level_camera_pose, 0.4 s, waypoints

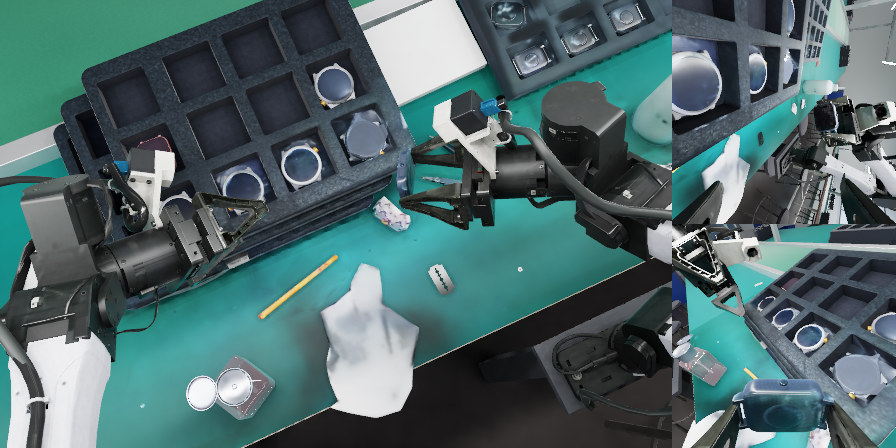R 87 667 240, -94 33 6, 16 28 95, 60. L -102 655 182, 77 44 46, 43 -89 13, 82. Camera 851, 0 96 27, 100 0 0
R522667310406533506516528595060 L474664295577544546543411513082

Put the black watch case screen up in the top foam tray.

R511660299402514485487515598054 L482655289591516539516401503082
